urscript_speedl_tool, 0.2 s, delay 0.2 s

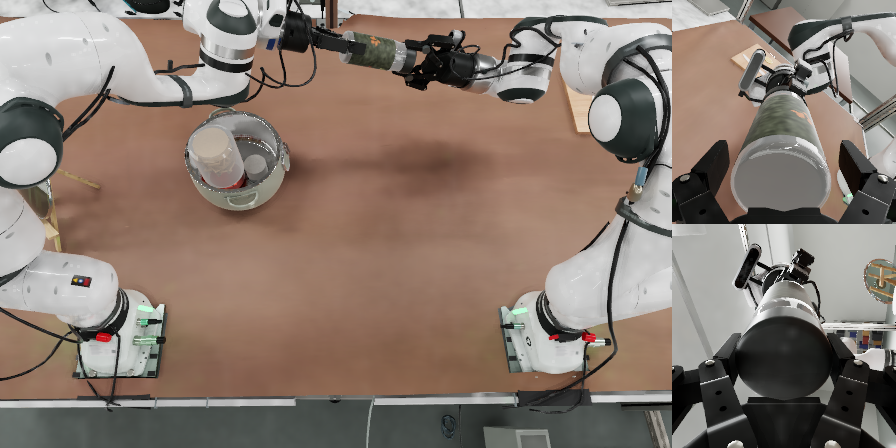R 147 786 734, -94 -34 -7, -33 93 -15, 66. L 49 747 729, 94 34 8, 27 -57 -78, 88. Camera 1148, 0 92 39, 100 0 0

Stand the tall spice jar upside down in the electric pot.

speedl(in_tool([0.000, 0.000, 0.000, 0.00, 0.00, 0.00]), a=5) # right
rq_move(179) # right
speedl(in_tool([0.005, -0.002, 0.005, 0.00, 0.00, 0.00]), a=5) # left
rq_move(174) # left
